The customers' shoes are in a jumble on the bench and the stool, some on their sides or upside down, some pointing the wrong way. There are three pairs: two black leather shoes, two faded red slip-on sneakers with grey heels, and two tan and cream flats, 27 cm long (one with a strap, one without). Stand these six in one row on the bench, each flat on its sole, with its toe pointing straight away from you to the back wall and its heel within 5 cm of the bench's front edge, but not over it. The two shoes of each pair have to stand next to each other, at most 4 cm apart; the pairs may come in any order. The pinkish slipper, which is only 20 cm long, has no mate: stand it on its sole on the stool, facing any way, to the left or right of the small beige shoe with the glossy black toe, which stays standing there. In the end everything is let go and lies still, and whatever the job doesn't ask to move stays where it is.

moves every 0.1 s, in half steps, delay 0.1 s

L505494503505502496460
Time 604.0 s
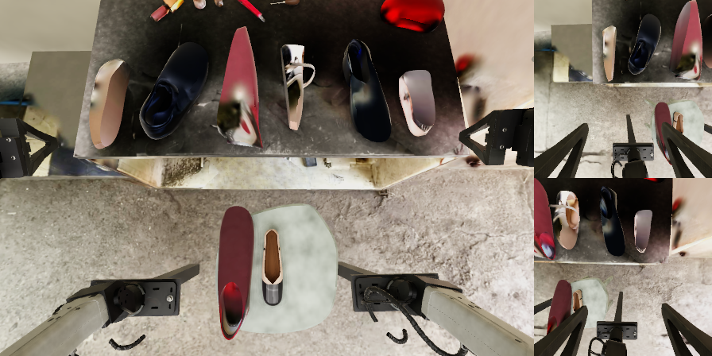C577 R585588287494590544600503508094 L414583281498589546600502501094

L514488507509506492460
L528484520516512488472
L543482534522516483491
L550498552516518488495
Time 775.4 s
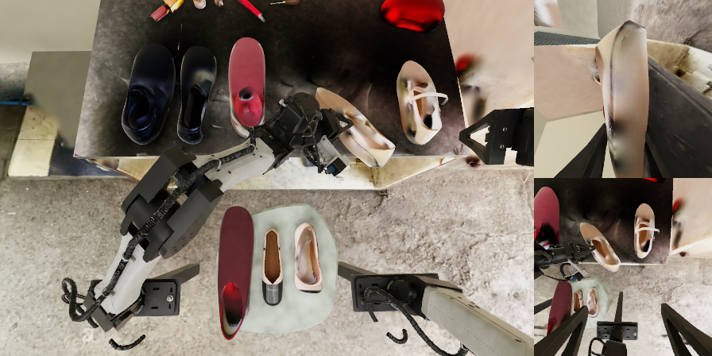C577 R585588287493590544600503509093 L552647318589536527467593482043

L502532496
L500534494
L500536494500500500521
L500536494498500501521
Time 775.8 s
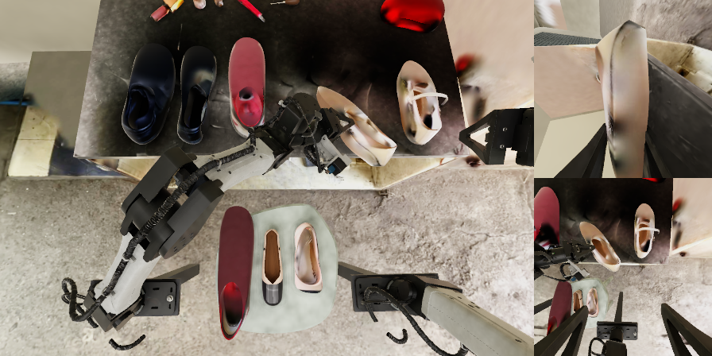C577 R585588287493590544600503509093 L553647318590535527469594483044

L499530496498500501517
L497522497
L496514498
L497508500
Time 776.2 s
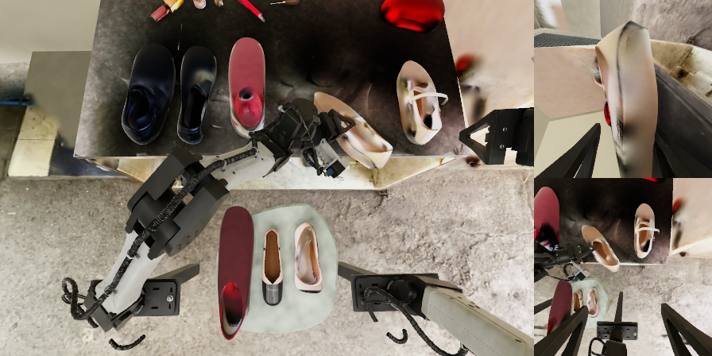C577 R585588287493590544600503509093 L553650317590534527469594484062

R494498500502492499500 L485508492
R492496499503484500500 L474506485
R479494503507468499500 L459504477
R466492506513454500500 L451484477
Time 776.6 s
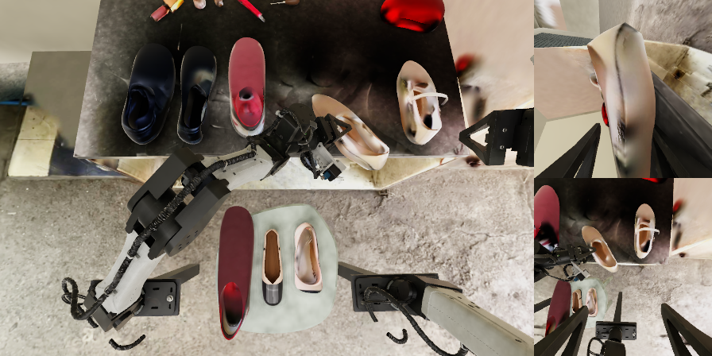C577 R585588287493589544599502511093 L551653316590534527470594484062

R455506515506448498500 L440486470495500504500
R447520522498450494500 L437484470494500505500
R447540530476454494500 L435474474495500504500
R446558539454456495500 L434464475
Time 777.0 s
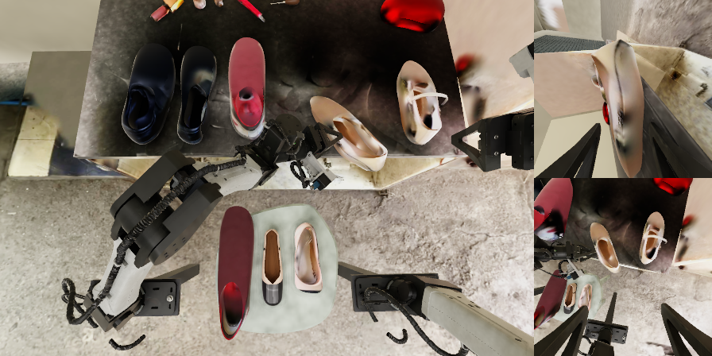C577 R581589288487590542595499531093 L544653310591533526470594484062

R453580543448460492500 L436436481495498504500
R454596532447462488500 L441406487494496502500
R454616514461462486500 L427380492486488502500
R455624515475464487500 L410366493476480500500
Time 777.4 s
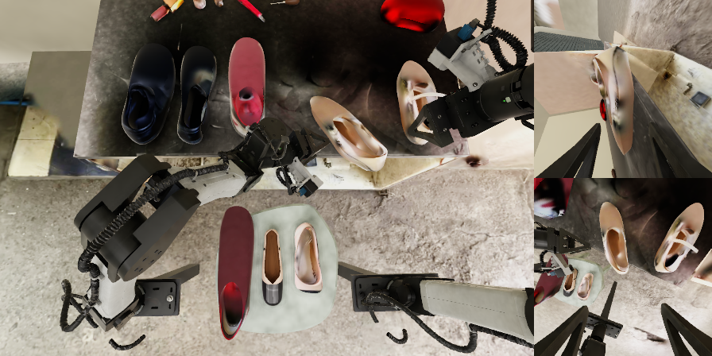C577 R573604299483597517587507549093 L535648305589537526468593480062

R465634514492470491500 L389376491463470500532
R470640526505474493500 L378394487456466501532
R479624531512480495500 L371416482447462503517
R483602536517484496500 L367430480444460503500
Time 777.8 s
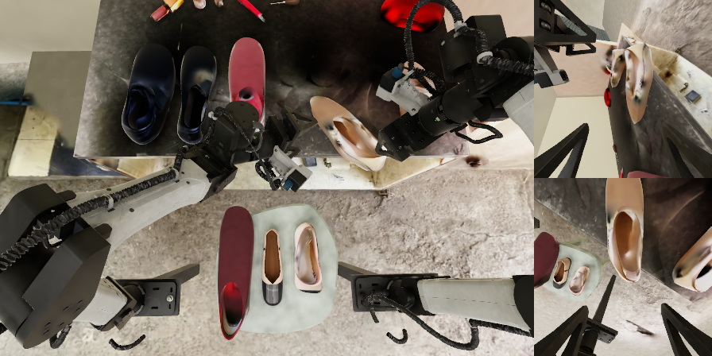C577 R568625298485599505580509559093 L521628304587537533475590465093

R486570536516490497500 L364436477443458504500
R488554526511492498500 L360442473442456503500
R492532518506494498500 L359446469440456504500
R492522507502494499500 L358452464439456503500
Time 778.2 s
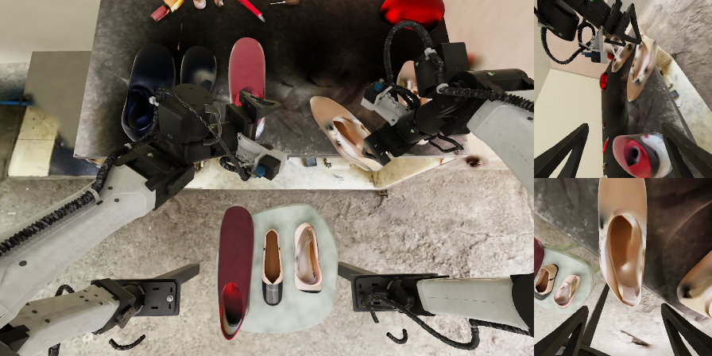C577 R567636302485598512578504562093 L503614303581542541487581443093

R494514500499494498500 L358456459436456502500
R495514494496494498500 L363450455438458501500
R495514488493494498500 L370436451439458500500
R494516487493496498500 L373428445441460496500
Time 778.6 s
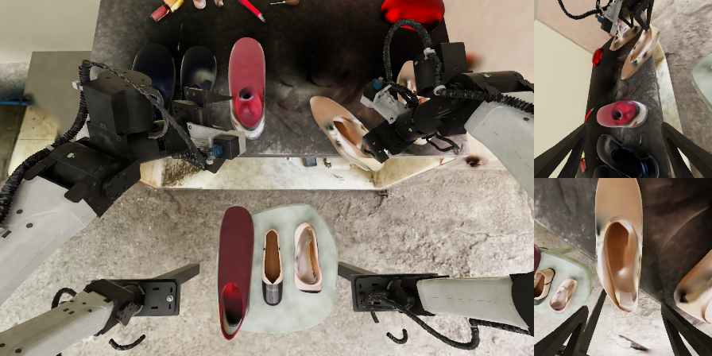C577 R567637304485598515578502563093 L482608301570554546503562422093

R495514488493496498500 L377430437441458496500
R496510490495496497500 L378438429439456494500
R500504494 L382442422442454494500
R502500496 L383442416444452493500
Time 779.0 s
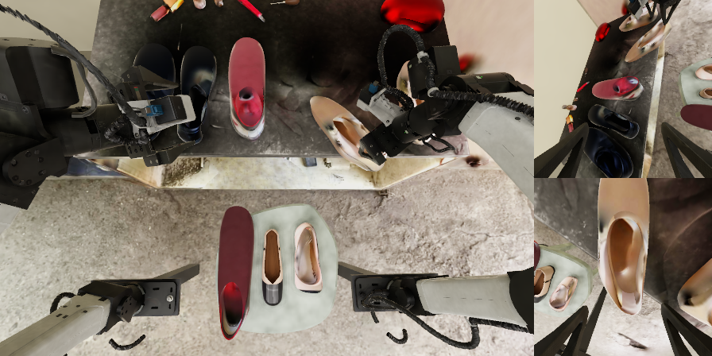C577 R566639303486598512577503564093 L463597299560564549525543413093

R502500496 L386442414448448492500
L392442411452444494500
L397448412455440494500
L397454412458436494500
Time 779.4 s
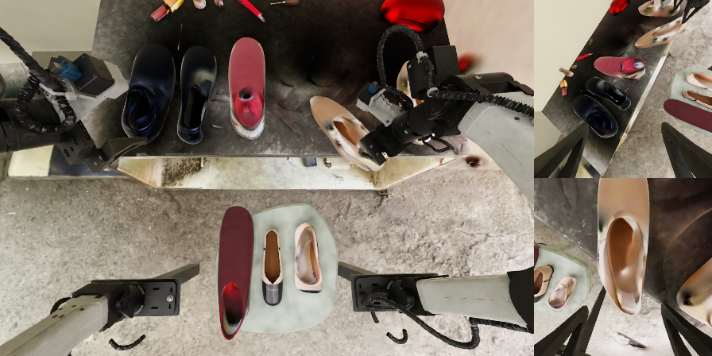C577 R566639303486598512576503564093 L445589295549571550551523417093

L398464416459428496500
L402474421462424496500
L412484426463420497500
L416490430465416499500
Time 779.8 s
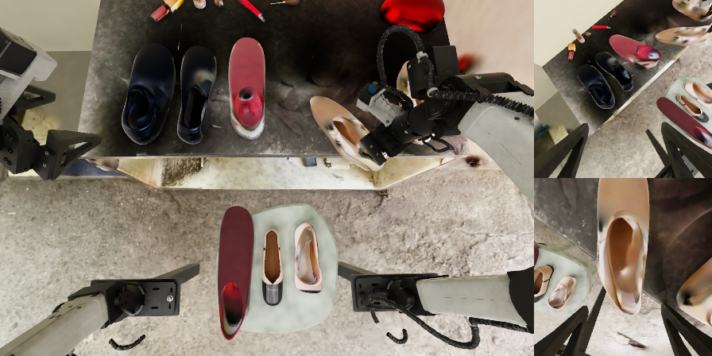C577 R566639303486598512576503564093 L430584290534578553578509438093

L425494435469416501500
L431494438473416502500
L440494443477424504500
L449490447483432504500
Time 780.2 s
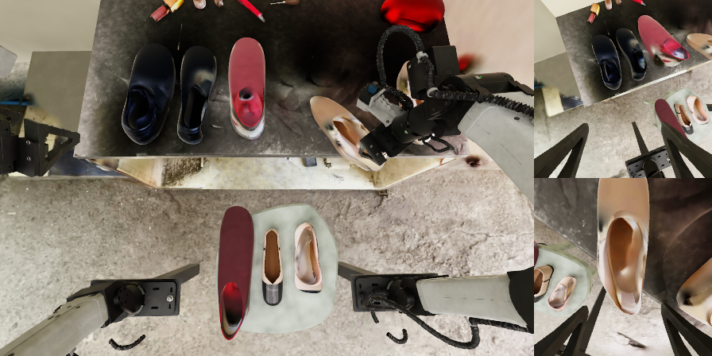C577 R566639303486598512576503564093 L421585287515585550595500470094

L460486450487446506500
L469486452490458506500
L478484456492472507500
L486482456494484505500
